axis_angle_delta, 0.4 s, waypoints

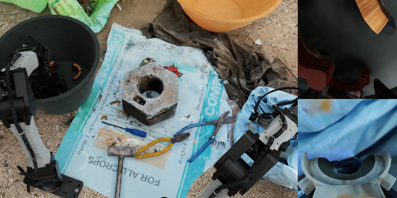R 399 -481 63, 31 -26 -92, 91 -19 36, 76. L 307 372 26, 2 -12 -99, 67 -74 10, 81. Camera -134 -162 1051, 46 15 -87, 32 -95 0

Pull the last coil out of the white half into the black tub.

right position: -2.3 1.5 0.1; rotation: 0.52 0.84 -0.15 5.8; gripper: 7.7
left position: -1.1 -0.1 1.8; rotation: -0.21 0.91 -0.35 2.4; gripper: 8.1
